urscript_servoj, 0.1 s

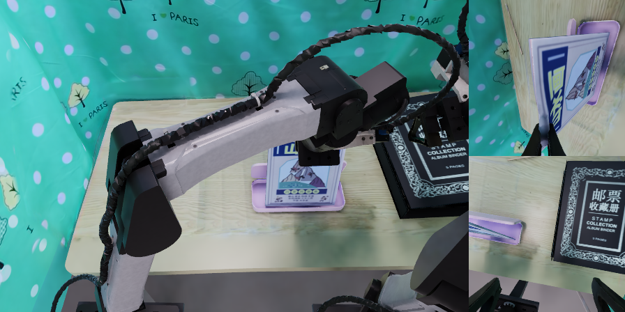R joints -31 77 90 -83 -18 -40, 253 -325 262, 43 10 -90, 21 -98 -1, 92. L joints -63 113 117 -77 -31 30, 272 -111 222, 57 2 -82, -82 -3 -57, 9. Camera -132 -2 700, 61 4 -79, 2 -100 -4
servoj([-0.5485, 1.3480, 1.5662, -1.4551, -0.3159, -0.7017]) # right
rq_move(2) # right
servoj([-1.0976, 1.9766, 2.0336, -1.3364, -0.5457, 0.5181]) # left
rq_move(232) # left

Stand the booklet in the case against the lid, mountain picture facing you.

rq_move(0) # right
servoj([-1.0104, 2.0753, 2.1445, -1.3554, -0.4513, 0.6100]) # left
rq_move(255) # left
